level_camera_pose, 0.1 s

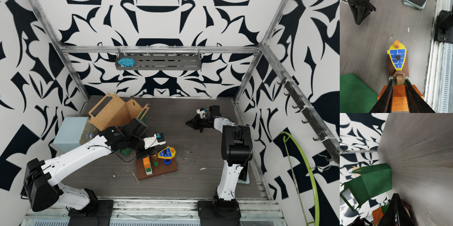R 116 811 559, -82 49 31, 45 87 -18, 0. L -74 715 332, 53 84 13, 21 2 -98, 26. Camera 914, 1 78 62, 100 -1 0
R529703390418549531545587482000 L481679333553584513521502402026

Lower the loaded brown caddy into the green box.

R529703390418549531545587481000 L482683333552585511522499403028
